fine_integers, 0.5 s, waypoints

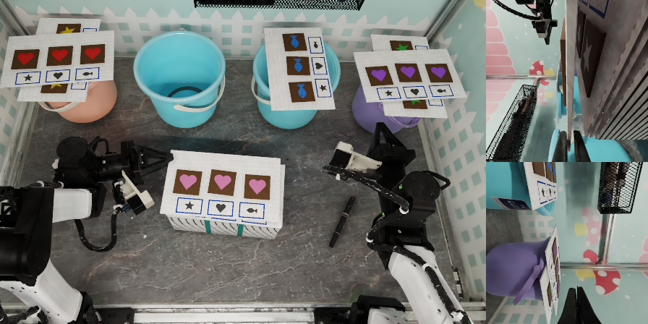R 372 -323 242, 100 0 -1, 1 0 100, 0. L 341 134 149, 18 -98 -1, -2 0 -100, 2. Camera 3 -1 873, 42 -4 -91, -1 -100 5
37238,-32281,24165,12166,12225,12029,0,34085,13424,14855,-2223,21405,-21290,232

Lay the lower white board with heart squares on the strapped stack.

37263,-32285,24192,12162,12227,12028,0,34251,13414,13531,-2010,21206,-21149,0
